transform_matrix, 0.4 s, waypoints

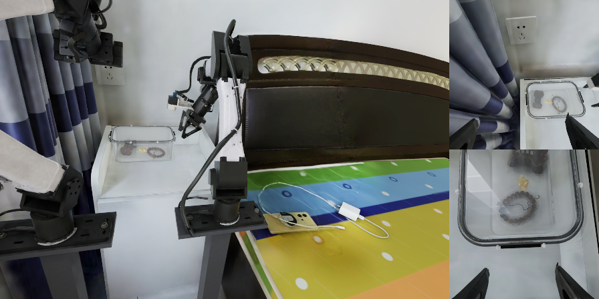R 387 -121 89, -2 54 -84, 100 1 -2, 69. L 274 129 324, 84 2 -54, 1 -100 -1, 92. Camera -413 -2 431, 84 -31 -44, -28 -95 14
right matrix: 0.006 1.000 -0.021 0.387 0.843 0.006 0.537 -0.121 0.537 -0.021 -0.843 0.089; gripper: 0.069
left matrix: 0.540 0.010 0.841 0.274 -0.006 -1.000 0.015 0.129 0.842 -0.013 -0.540 0.324; gripper: 0.092

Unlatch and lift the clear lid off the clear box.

right matrix: -0.029 0.999 -0.038 0.386 0.825 0.046 0.564 -0.112 0.565 -0.015 -0.825 0.079; gripper: 0.068
